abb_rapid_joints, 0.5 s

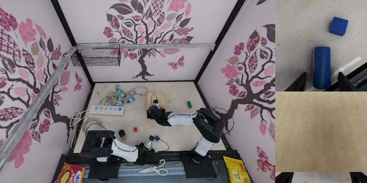R joints 48 101 50 0 32 33, 334 -57 73, 75 6 -66, 7 -100 -1, 94. L joints -94 91 36 -16 -33 -58, 68 15 24, 52 -31 -80, -52 -85 -1, 53. Camera -139 85 884, 65 -1 -76, -2 -100 -1
T_ROB_R: MoveAbsJ [48.5,100.6,49.7,-0.3,31.6,33.4], vmax, fine, tool0;
T_ROB_R: g_MoveTo 93.8;
T_ROB_L: MoveAbsJ [-94.3,91.1,35.9,-15.9,-32.9,-57.6], vmax, fine, tool0;
T_ROB_L: g_MoveTo 53.4;

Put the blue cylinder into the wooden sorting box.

T_ROB_R: MoveAbsJ [49.3,107.4,59.5,-9.0,38.0,42.5], vmax, fine, tool0;
T_ROB_L: MoveAbsJ [-94.5,91.2,36.0,-16.4,-32.4,-58.1], vmax, fine, tool0;
T_ROB_L: g_MoveTo 52.2;
